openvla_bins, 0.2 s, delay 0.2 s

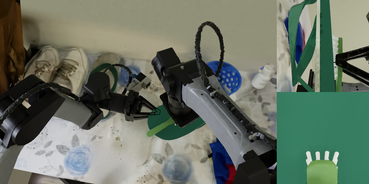R 118 66 743, 14 38 92, 50 77 -39, 25. L 53 61 778, 96 24 -12, 0 -44 -90, 10. Camera 799, 0 -52 -85

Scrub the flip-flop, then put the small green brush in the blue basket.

111 137 124 128 129 130 0 128 128 128 128 128 128 0
